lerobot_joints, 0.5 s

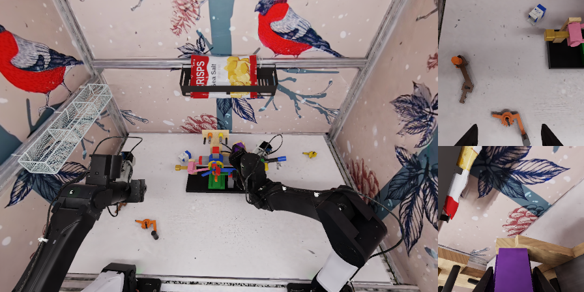R joints 39 98 54 35 26 60, 434 -49 212, 97 22 -15, 0 -57 -82, 37. L joints -3 53 59 -58 -2 -3, 248 294 218, 61 0 -79, 0 -100 0, 60. Camera -120 -6 802, 70 4 -72, 3 -100 -2
{"right_j1.pos": 39.4, "right_j2.pos": 98.1, "right_j3.pos": 54.2, "right_j4.pos": 34.8, "right_j5.pos": 26.2, "right_j6.pos": 60.0, "right_grip.pos": 40, "left_j1.pos": -2.9, "left_j2.pos": 53.2, "left_j3.pos": 59.4, "left_j4.pos": -58.2, "left_j5.pos": -2.0, "left_j6.pos": -3.1, "left_grip.pos": 65}

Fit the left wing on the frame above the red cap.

{"right_j1.pos": 40.1, "right_j2.pos": 96.5, "right_j3.pos": 52.7, "right_j4.pos": 34.8, "right_j5.pos": 26.9, "right_j6.pos": 60.1, "right_grip.pos": 62, "left_j1.pos": -3.0, "left_j2.pos": 56.8, "left_j3.pos": 59.7, "left_j4.pos": -60.6, "left_j5.pos": -0.9, "left_j6.pos": -6.3, "left_grip.pos": 57}
